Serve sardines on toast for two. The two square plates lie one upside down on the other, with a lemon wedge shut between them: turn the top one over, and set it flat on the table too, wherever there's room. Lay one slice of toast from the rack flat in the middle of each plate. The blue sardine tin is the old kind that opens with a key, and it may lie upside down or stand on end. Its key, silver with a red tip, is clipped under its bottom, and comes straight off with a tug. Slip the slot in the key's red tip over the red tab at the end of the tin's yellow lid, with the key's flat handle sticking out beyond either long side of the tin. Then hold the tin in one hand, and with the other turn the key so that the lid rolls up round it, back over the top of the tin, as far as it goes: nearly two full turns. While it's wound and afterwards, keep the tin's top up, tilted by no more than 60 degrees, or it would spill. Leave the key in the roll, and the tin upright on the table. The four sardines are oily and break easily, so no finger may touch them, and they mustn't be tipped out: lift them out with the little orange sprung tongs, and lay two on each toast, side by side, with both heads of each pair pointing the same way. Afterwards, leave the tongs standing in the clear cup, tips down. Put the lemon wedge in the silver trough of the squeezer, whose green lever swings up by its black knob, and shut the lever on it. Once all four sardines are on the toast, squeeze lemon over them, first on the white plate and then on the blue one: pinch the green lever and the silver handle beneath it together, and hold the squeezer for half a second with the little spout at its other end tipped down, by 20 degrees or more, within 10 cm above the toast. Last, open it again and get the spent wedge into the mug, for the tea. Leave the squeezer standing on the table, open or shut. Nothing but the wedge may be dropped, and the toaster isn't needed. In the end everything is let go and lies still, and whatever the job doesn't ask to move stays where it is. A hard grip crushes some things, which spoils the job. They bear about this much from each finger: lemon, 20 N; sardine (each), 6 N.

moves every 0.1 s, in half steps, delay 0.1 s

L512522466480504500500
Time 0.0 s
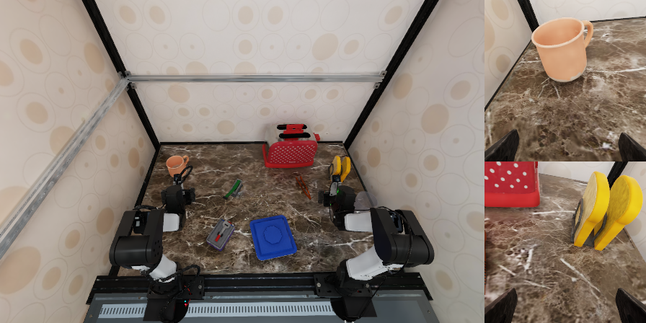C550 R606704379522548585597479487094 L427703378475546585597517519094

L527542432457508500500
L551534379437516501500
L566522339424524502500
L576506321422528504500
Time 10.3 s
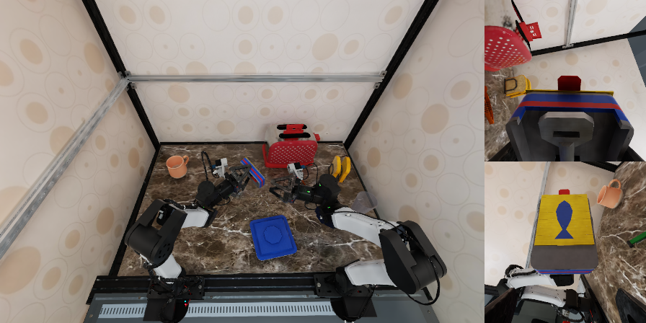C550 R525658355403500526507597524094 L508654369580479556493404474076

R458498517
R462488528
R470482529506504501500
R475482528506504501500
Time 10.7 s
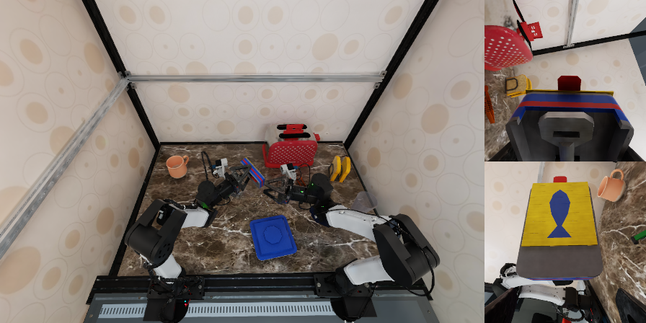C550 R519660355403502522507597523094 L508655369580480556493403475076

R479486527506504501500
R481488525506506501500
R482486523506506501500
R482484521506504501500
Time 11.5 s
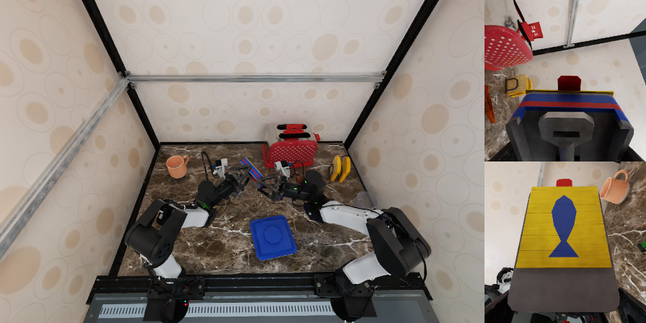C550 R514659357402502522507597524094 L508655369580480556493403475076

R495490515504504501500
R495490515504504501500
R497490516504504501500
R497490516504504501500
R497490514
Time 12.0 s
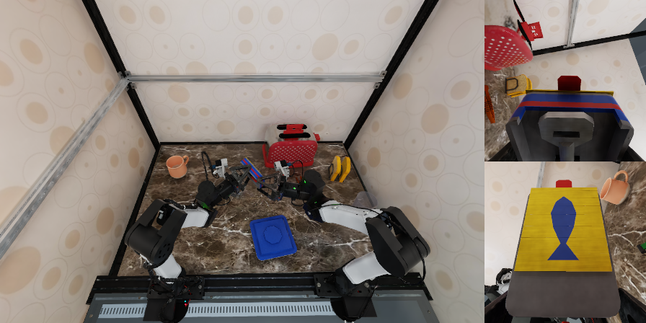C550 R514659358403501523507597524094 L508655369580480556493403475076

R499494508
R499498504
hold
hold
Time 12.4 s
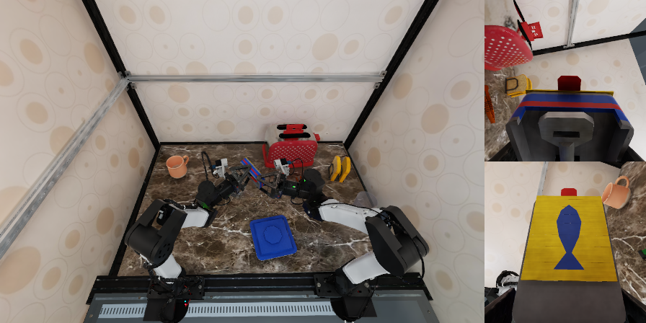C550 R513658359403501524507596526094 L508655369580480556493403475076

hold
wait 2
R500500500500500500471
R500500500500500500471
R500500500500500500483
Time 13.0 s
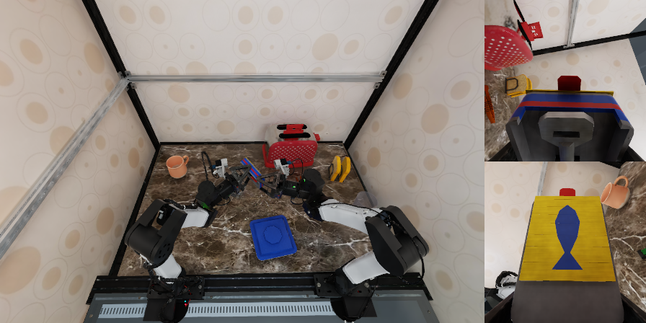C550 R513658359403501524507596525076 L508655369580480556493403475076

R500500500500500500490
R500500500500500500490
R500500500500500500490
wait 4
L500500500500500500515
L500500500500500500515
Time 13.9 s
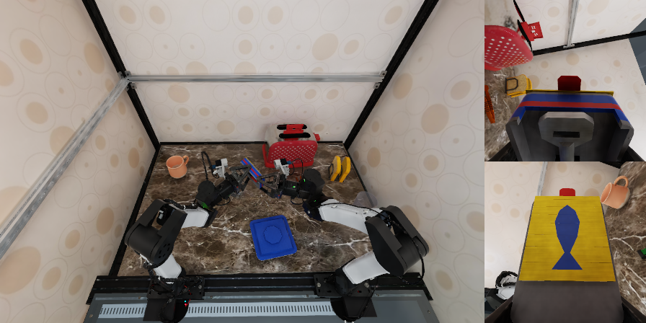C550 R513658359403501524507597525076 L508655369580480556493403475078

L500500500500500500511
R500492498
R500492498
R500492498
R500492498 L484504487
R500492498 L470506474502502500500
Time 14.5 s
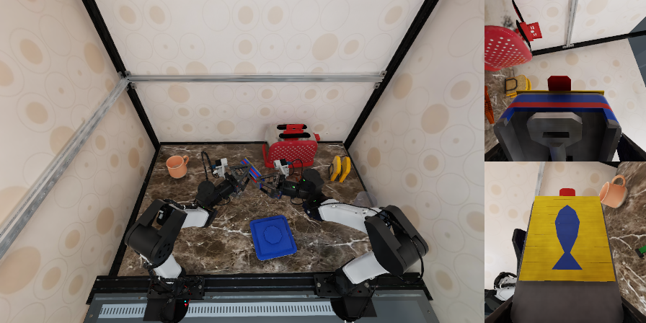C550 R513659359403502524508597524076 L508654369580479556493404474089

R500492498 L442524449497506504500
R502490500 L421536435495510507500
R506490503518500499490 L438552448485516514500
R509490504533500498490 L471564468476522520500
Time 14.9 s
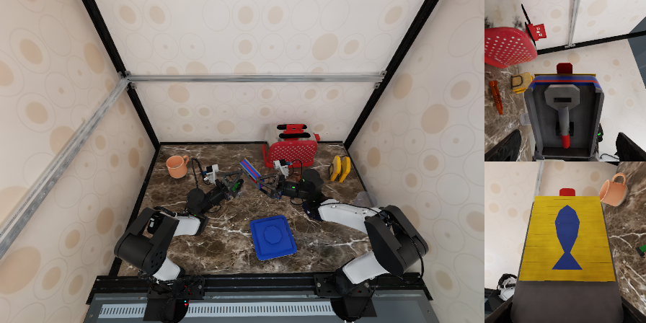C550 R513659359403502523508597524076 L496658361580481557495403475089

R513496504567498492490 L506570489471528523492
R515502505594496487490 L517580495465528526492
R517510505613496482490 L519570497467528524495
R518516499622494480490 L519564497469528523500
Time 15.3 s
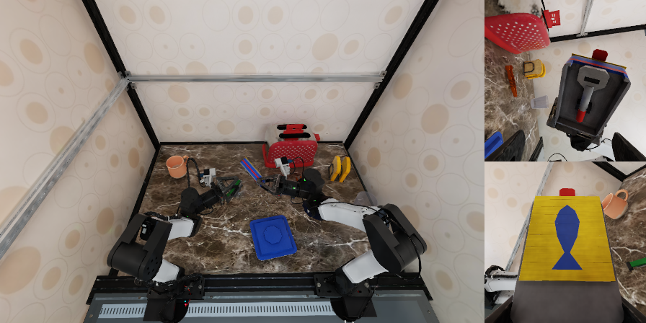C550 R515659361403500524514583554076 L497664360587494549501401486082

R517518495628494479490 L513560494468530521491
R520518493630494477490 L512558490466530518492
R520520493632494478490 L508556487464530518500
R520522491632494480490 L507554483465532516500
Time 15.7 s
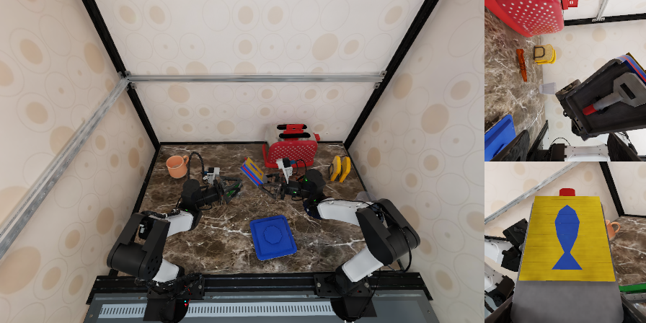C550 R517662361402498521519537591076 L498667360592504538507400495074

R520526491630496479490 L504550478463532514491
R520528489628496479490 L501546474461532511491
R523528488628496481490 L500542469460532507495
R523528488628496481490 L498536467458532505500
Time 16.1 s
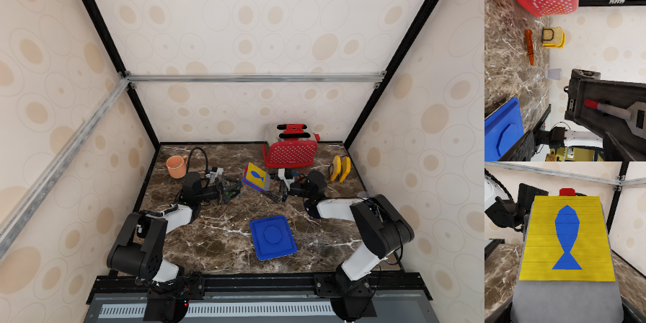C550 R519664360402496518518475595076 L498669358596512525511401505065

R525532488623498482490 L496526467459532501491
R523534486621498482490 L494518464460532499491
R521534488609500483490 L490508464460532497495
R520534489594500485490 L489504461458530494500
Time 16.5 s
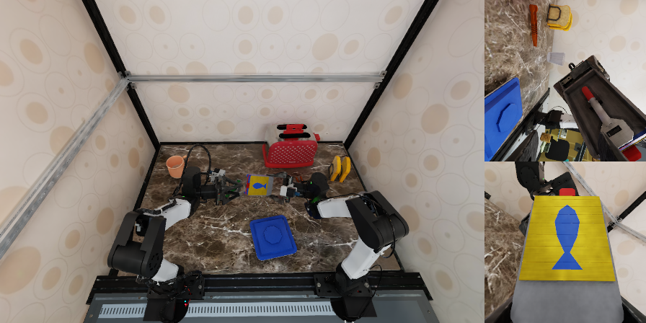C550 R522668359401495514513423563076 L497669356598514511512402516057

R516532493567500488490 L488496467463528491489
R513530494547500490490 L487490471467524490489
R509526494524500492490 L506484477478522488494
R507524493507500495490 L524478478486522487500
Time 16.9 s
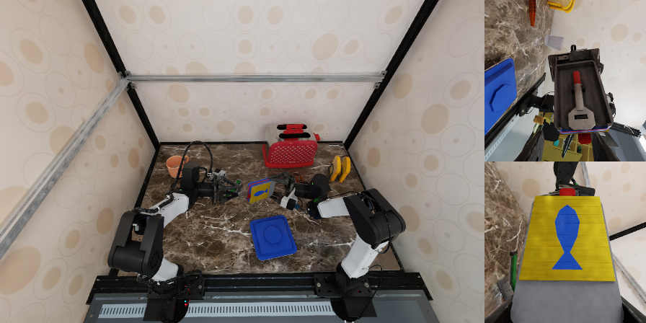C550 R524669359401494513510406534076 L496666353599511500511403524046

R507524493 L540490481483516491500
R507524493492500497490 L548508482478510496500
R507524495489500496490 L538522483474508499500
R507524495489500496490 L526528491473504503500
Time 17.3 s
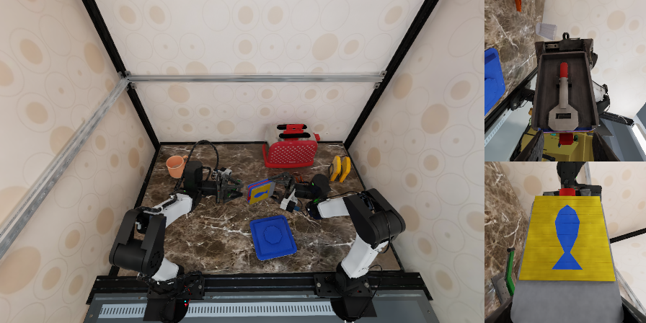C550 R524670359401494513509405530076 L502662351600506493508404525046

R505520497488500498490 L514526499477502504500
R502516498490498498490 L508526499481500505500
R500510498492498499490 L506526499483500505500
R500508500492500499490 L504526499483500503500
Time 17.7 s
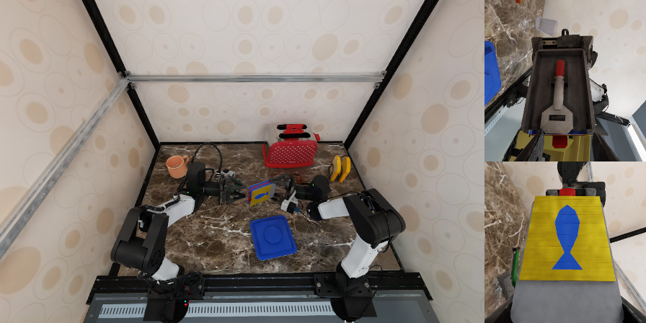C550 R524672358401496512508406532076 L503663350600506493508404528046

L504526499485500503500
L504526499485500503500
L504524499487500504500
L502516498489500502500
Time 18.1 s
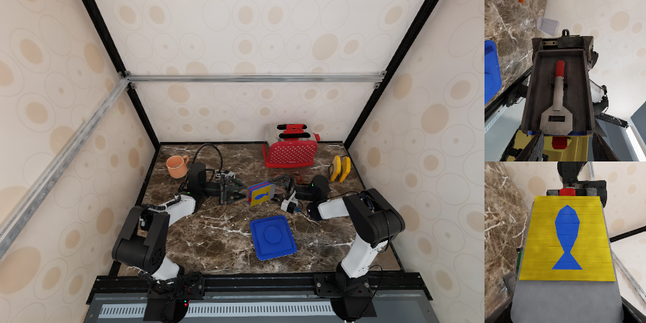C550 R524673358401497512508407535076 L504664351600506493508405532046

L500510498493500503500
R500496500 L500506498
R500496500
R500496500
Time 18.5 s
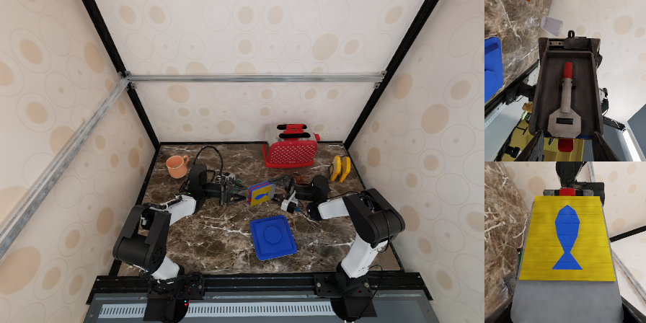C550 R524673358401497512508407536076 L504666350599508493510407536046

R500496500
R500496500 L500496500
R500496500 L500494502
R500496500 L500494502
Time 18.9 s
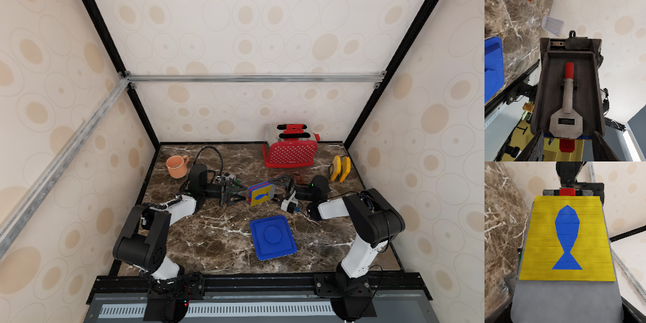C550 R524673358401497512508407536076 L504666350599508493510407536046

R500496502 L500494502
R500496502 L500494502
R500496500 L500494502
R500494500 L500494502
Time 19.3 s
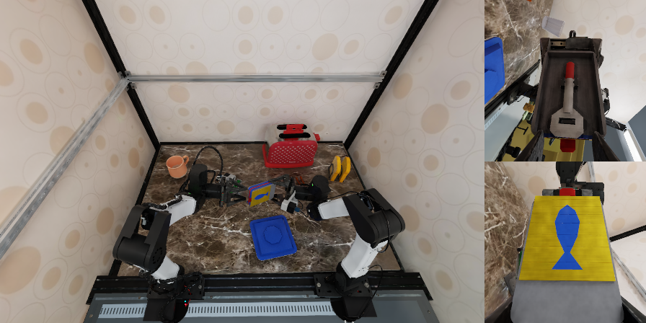C550 R524673358401497513508407536076 L504666350599508493510407535046

R500496500 L500494502
R500496500 L500494502
hold
hold
hold
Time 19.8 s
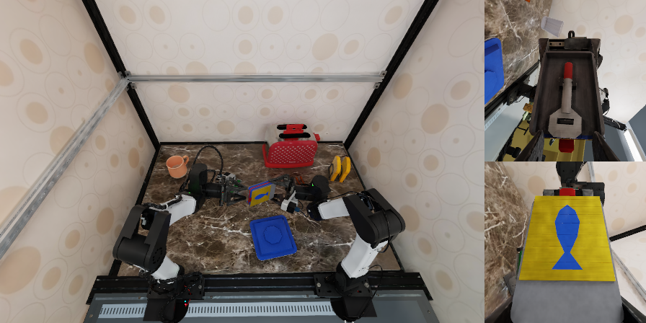C550 R524673358401496513508407535076 L504666350599508493510407535046

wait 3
L506502499501502496500
L512504500
L518506499499502494500
L521516498497502493500
L520518493497504495500
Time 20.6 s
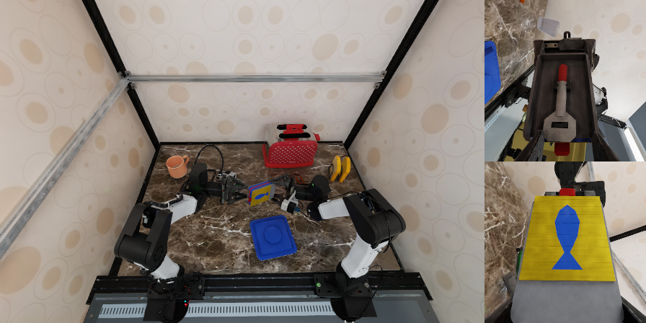C550 R525672358401496513508407535076 L505665352600505493507406532046

L520514491
L518510491
L516510491
L512512490
